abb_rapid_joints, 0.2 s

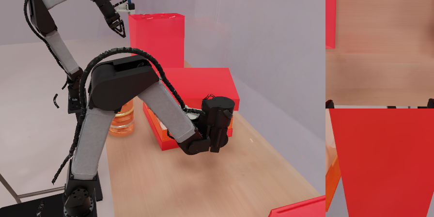R joints -2 111 54 54 -69 -96, 438 -170 198, 39 92 -2, -5 4 100, 37. L joints 21 71 89 -82 10 19, 248 374 298, 46 0 -89, 0 -100 0, 92. Camera 92 -737 586, 26 80 -54, 95 -30 1
T_ROB_R: MoveAbsJ [-2.0,111.1,54.1,54.2,-69.5,-96.1], vmax, fine, tool0;
T_ROB_R: g_MoveTo 37.0;
T_ROB_L: MoveAbsJ [20.6,71.3,89.1,-81.9,9.6,18.8], vmax, fine, tool0;
T_ROB_L: g_MoveTo 92.2;

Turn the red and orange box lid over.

T_ROB_R: MoveAbsJ [-2.0,113.9,52.9,61.5,-70.0,-92.2], vmax, fine, tool0;
T_ROB_R: g_MoveTo 0.0;
T_ROB_L: g_MoveTo 93.2;
